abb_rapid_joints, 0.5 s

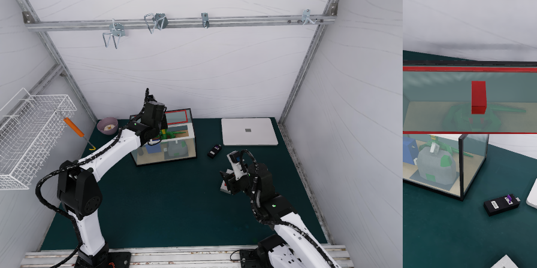R joints 22 44 32 -14 -8 -5, 267 -173 202, 78 46 -43, 51 -86 0, 56. L joints -28 110 99 -24 -31 -21, 519 132 250, 86 13 -49, 15 -99 -1, 46. Camera -129 -75 856, 67 0 -74, -2 -100 -2
T_ROB_R: MoveAbsJ [21.6,43.7,31.8,-14.3,-8.2,-4.8], vmax, fine, tool0;
T_ROB_R: g_MoveTo 55.8;
T_ROB_L: MoveAbsJ [-27.8,110.4,98.9,-23.9,-31.0,-20.8], vmax, fine, tool0;
T_ROB_L: g_MoveTo 46.2;

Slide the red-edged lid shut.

T_ROB_R: g_MoveTo 55.9;
T_ROB_L: MoveAbsJ [-28.0,113.2,102.7,-26.1,-30.1,-22.1], vmax, fine, tool0;
T_ROB_L: g_MoveTo 46.4;
